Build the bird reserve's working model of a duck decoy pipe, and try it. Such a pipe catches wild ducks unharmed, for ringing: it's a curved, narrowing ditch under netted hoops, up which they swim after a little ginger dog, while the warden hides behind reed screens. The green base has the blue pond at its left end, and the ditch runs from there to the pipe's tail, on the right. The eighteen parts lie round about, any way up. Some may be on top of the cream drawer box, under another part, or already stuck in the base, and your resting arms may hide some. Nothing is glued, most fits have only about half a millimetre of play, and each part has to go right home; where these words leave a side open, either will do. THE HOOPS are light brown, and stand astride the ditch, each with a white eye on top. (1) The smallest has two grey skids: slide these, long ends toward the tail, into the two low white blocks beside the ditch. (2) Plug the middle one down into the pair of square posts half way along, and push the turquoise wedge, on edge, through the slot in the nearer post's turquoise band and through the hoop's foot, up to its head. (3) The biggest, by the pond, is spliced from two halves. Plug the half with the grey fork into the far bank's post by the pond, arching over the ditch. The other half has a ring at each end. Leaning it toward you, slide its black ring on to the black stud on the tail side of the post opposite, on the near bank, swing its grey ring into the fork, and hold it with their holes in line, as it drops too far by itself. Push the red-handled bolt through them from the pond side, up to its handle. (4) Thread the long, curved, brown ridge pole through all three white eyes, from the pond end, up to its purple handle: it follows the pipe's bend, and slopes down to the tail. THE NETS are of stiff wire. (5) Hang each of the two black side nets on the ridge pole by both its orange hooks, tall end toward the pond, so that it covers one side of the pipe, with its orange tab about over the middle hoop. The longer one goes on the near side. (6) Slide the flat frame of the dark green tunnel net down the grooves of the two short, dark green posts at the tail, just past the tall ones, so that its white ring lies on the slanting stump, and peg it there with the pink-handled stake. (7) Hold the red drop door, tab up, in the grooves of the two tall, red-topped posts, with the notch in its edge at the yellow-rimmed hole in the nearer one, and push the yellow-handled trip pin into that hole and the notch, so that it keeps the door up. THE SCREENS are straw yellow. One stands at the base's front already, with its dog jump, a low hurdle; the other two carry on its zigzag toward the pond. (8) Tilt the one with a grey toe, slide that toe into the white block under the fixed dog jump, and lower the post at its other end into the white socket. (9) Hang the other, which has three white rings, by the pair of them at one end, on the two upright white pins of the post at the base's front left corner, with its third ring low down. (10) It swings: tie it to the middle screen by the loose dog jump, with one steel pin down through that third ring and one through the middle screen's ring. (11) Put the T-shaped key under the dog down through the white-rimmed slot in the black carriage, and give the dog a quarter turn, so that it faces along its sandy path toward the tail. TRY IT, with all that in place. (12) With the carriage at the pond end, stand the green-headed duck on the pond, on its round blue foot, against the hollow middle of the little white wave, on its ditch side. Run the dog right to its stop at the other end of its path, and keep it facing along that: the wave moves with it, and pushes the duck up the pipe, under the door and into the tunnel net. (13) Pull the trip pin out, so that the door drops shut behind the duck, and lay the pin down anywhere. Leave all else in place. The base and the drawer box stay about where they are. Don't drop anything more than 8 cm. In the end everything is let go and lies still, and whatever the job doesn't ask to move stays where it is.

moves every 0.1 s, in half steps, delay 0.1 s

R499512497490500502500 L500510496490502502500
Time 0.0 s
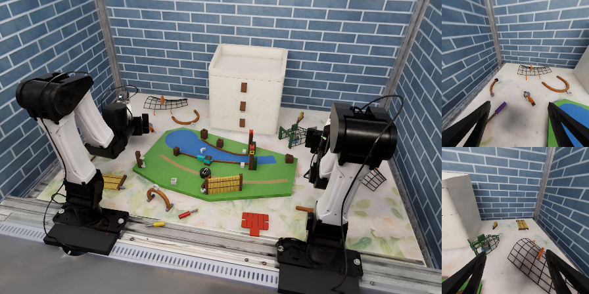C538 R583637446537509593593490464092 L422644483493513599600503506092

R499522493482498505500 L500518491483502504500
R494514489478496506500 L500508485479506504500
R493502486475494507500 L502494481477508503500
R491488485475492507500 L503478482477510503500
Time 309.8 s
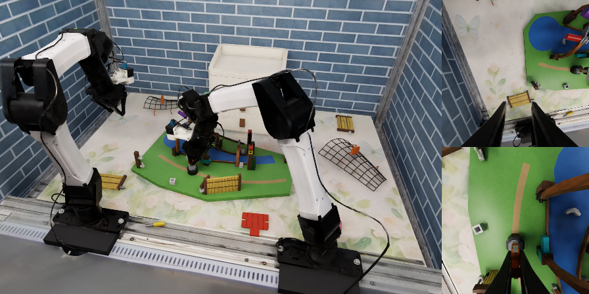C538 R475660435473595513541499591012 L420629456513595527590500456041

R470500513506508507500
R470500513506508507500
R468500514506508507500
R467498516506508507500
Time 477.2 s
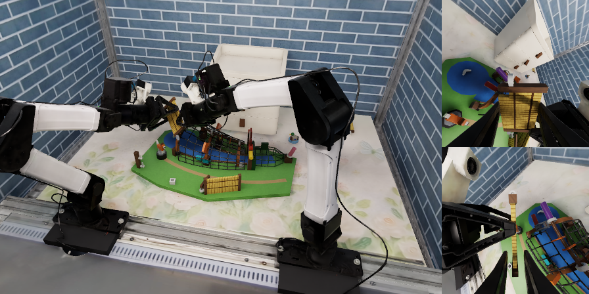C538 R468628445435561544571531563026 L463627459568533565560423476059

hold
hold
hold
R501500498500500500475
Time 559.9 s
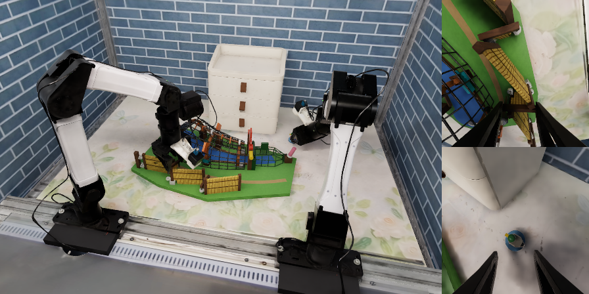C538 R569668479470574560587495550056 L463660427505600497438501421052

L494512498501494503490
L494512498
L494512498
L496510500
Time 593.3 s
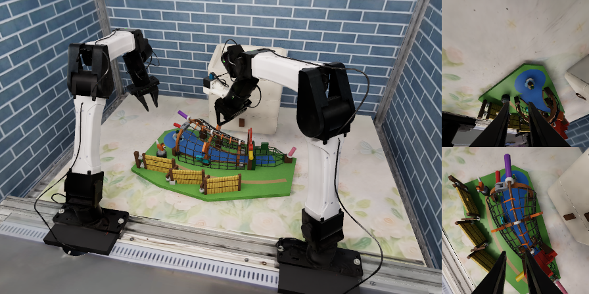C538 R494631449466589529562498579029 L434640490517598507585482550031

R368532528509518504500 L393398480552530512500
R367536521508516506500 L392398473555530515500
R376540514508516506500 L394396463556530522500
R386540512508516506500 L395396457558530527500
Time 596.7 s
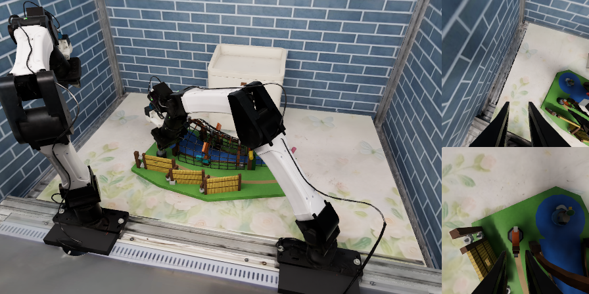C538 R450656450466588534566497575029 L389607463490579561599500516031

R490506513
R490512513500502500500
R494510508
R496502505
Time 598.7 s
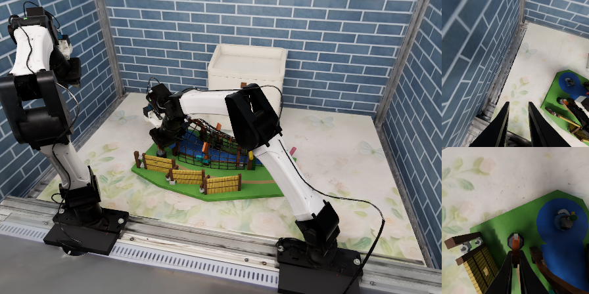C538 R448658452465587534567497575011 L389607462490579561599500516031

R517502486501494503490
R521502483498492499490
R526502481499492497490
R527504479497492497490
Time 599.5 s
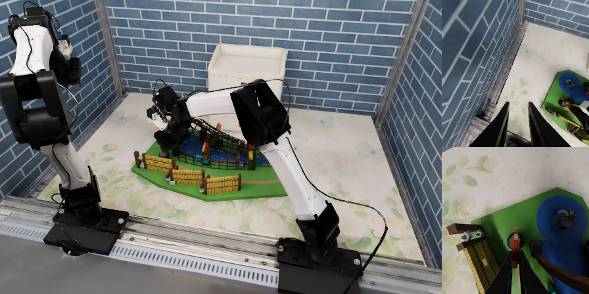C538 R452658449462585535564497577011 L389607462490579561599500516031

R526504481497494497490
R528504480497494497490
R529504478496494494490
R529504478496494494490
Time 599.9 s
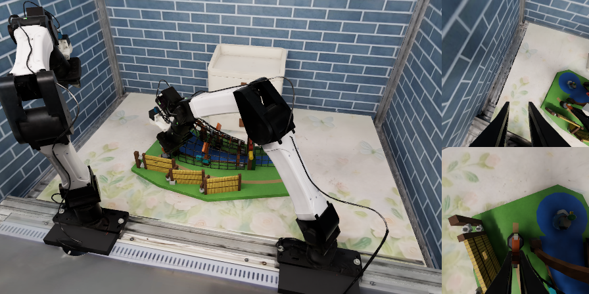C538 R454658448461585534562497578011 L389607462490579561599500516031

R531504479496494494490
R532504477496494494490
R532504477496494494490
R532504477496492494490
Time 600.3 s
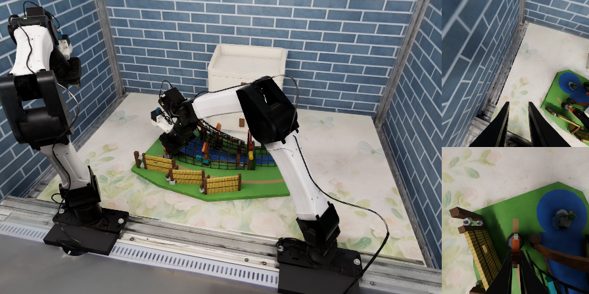C538 R456658446460585534561497579011 L389607462490579561599500516031

R534504478496492494490
R534504478496492494490
R534504478496494494490
R534504478496494494490
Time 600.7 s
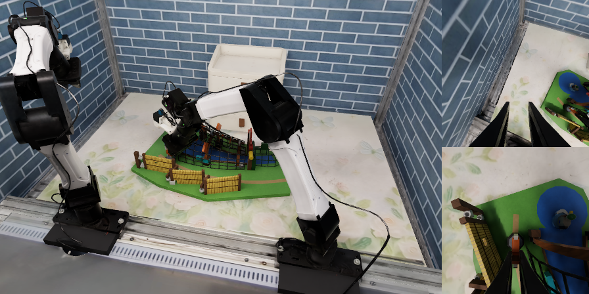C538 R458658445459585533560497580011 L389607462490579561599500516031

R532504477496494494490
R534504478496494494490
R534504478498492495490
R536504477496492494490
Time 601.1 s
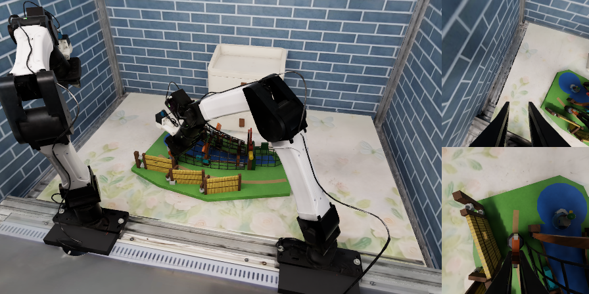C538 R461658443459585532558497581011 L389607462490579561599500516031

R536504478496492494490
R533504479496494494490
R534504478498494495490
R534504478498494495490
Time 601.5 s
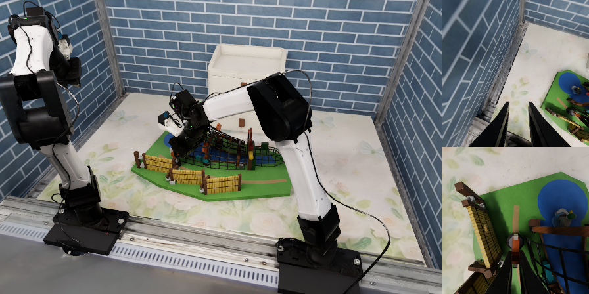C538 R463658441458585531556498583011 L389607462490579561599500516031

R534504478498494495490
R533504479496494494490
R535504480496492494490
R535504480496492494490
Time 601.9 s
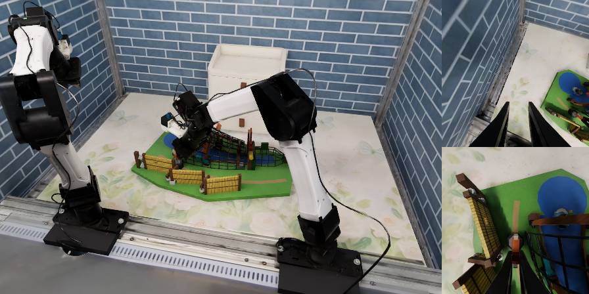C538 R465658440458585530555497584011 L389607462490579561599500516031

R536504478498492495490
R534504478498492495490
R534504478498492495490
R535504480498494495490
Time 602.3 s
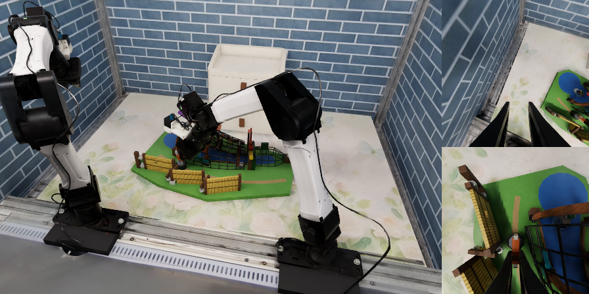C538 R468658438457585529552498585011 L389607462490579561599500516031

R535504480498494495490
R535504480496492494490
R535504480498492495490
R535504480498492495490
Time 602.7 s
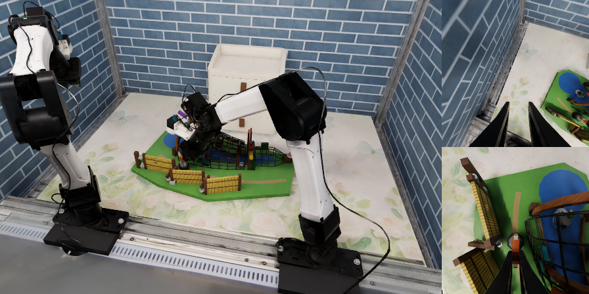C538 R471658437456585528550498586011 L389607462490579561599500516031

R536504478498492495490
R534504482498492495490
R534504482498492495490
R534504482498492495490
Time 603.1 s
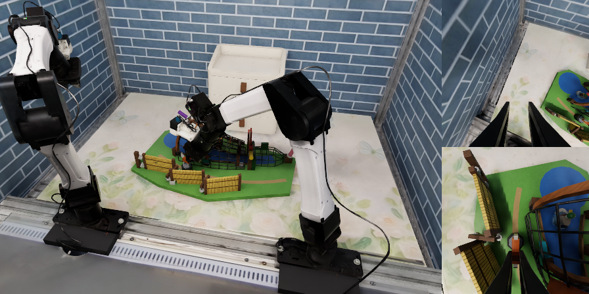C538 R474658436455585526548498588011 L389607462490579561599500516031

R535504480498492495490
R535504480498492495490
R535504480498492495490
R534504482499492493490
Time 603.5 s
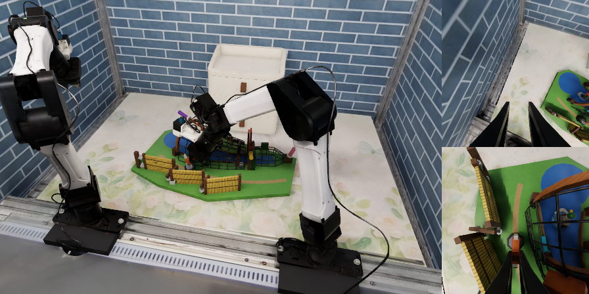C538 R477658434455586525546498589011 L389607462490579561599500516031

R534504482499492493490
R534504482498492495490
R537504481498492495490
R537504481498494495490
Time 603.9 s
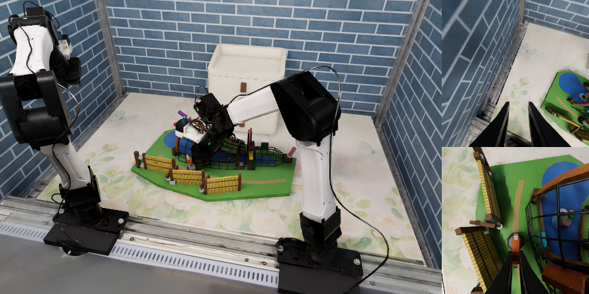C538 R479658433454585524544498590011 L389607462490579561599500516031

R537504481499494493490
R537504481499494493490
R537504481498492495490
R537504481498492495490
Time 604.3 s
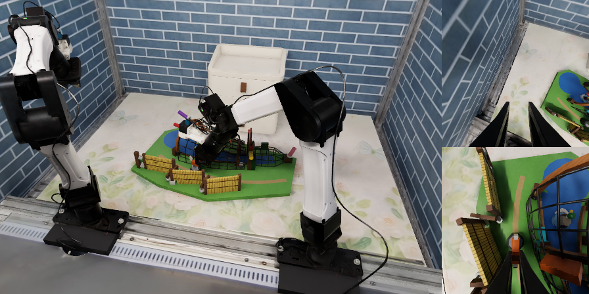C538 R482658432453586523541498591011 L389607462490579561599500516031

R537504481498492495490
R536504483499492493490
R536504483501492494490
R536504483501492494490
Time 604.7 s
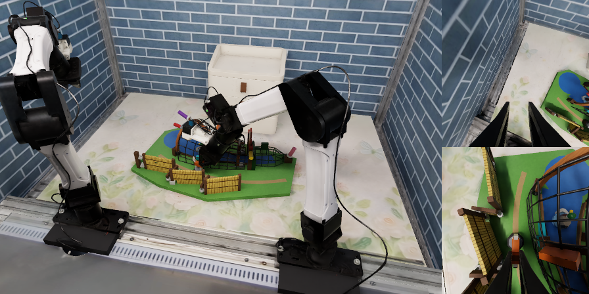C538 R484658431453586521539498592011 L389607462490579561599500516031

R538504482500494496490
R536504483498494495490
R535504485498494495490
R533504484498494495490
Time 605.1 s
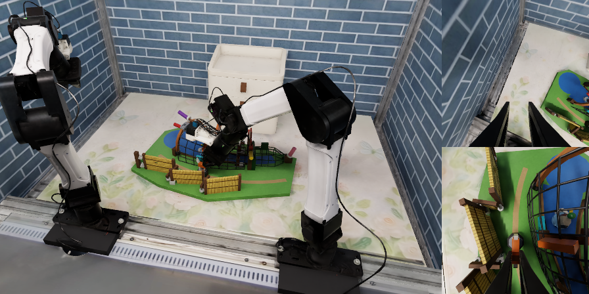C538 R487658430452585520537499593011 L389607462490579561599500516031

R536504483501492494490
R538504484501492494490
R538504484501492494490
R537504485498494495490
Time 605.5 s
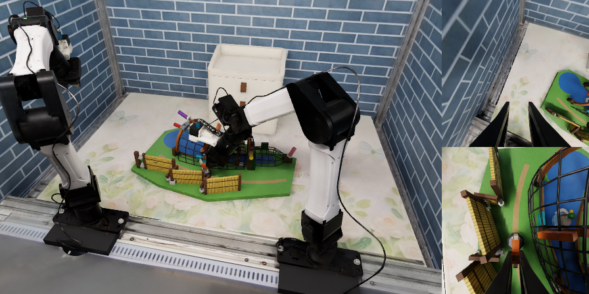C538 R490658429452585519534498594011 L389607462490579561599500516031

R537504485499494493490
R535504485501494494490
R537504485501494494490
R537504485501494494490
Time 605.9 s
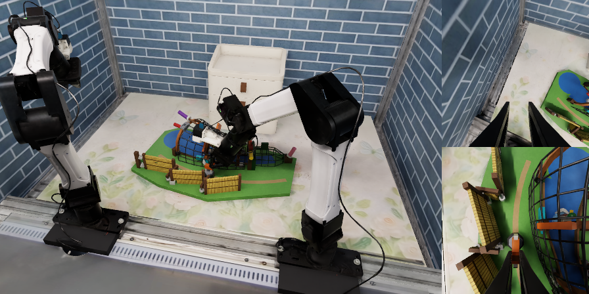C538 R493658428451586518532498595011 L389607462490579561599500516031

R537504485500492496490
R537504485501492494490
R537504485501492494490
R534504486501494494490
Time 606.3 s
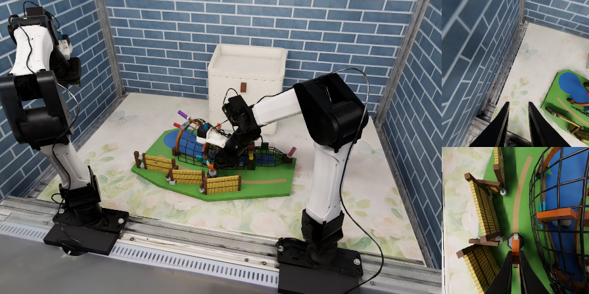C538 R496658428451586516529499596011 L389607462490579561599500516031

R534504486501494494490
R536504487501494494490
R536504487501494494490
R536504487501494494490
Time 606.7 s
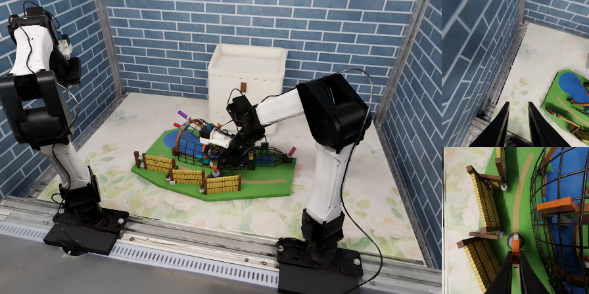C538 R499658427451586515527499596011 L389607462490579561599500516031

R536504487501494494490
R536504487501494494490
R536504487501494494490
R536504487502494494490
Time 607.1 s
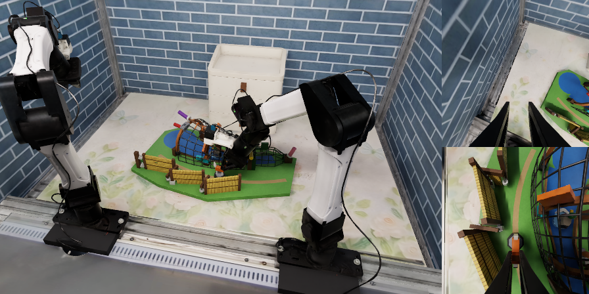C538 R502658426450586513525499597011 L389607462490579561599500516031

R535504489502494494490
R535504489502492494490
R533504488501492494490
R533504488502492494490
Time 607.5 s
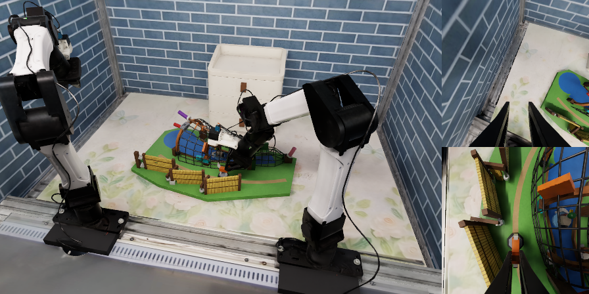C538 R505658426450586512522499597011 L389607462490579561599500516031

R535504489502494494490
R535504489502494494490
R533504488501494494490
R533504490502494494490
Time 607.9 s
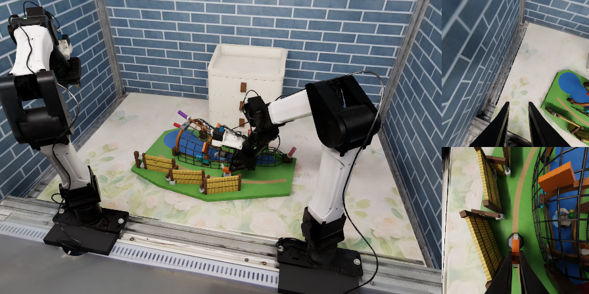C538 R508658425450586511520499598011 L389607462490579561599500516031

R533504490502492494490
R534504491502492494490
R534504491502492494490
R533504490502494494490
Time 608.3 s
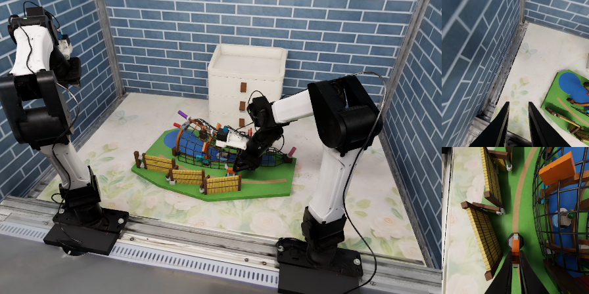C538 R511658425449586510517499598011 L389607462490579561599500516031

R533504490502494494490
R532502492502494494490
R532504492502494494490
R532504492502492494490
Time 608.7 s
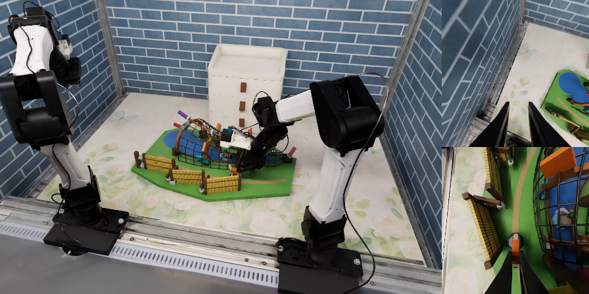C538 R514658424449586508515499599011 L389607462490579561599500516031

R532502492502492494490
R532502492502492494490
R532502492502494494490
R532502492502494494490
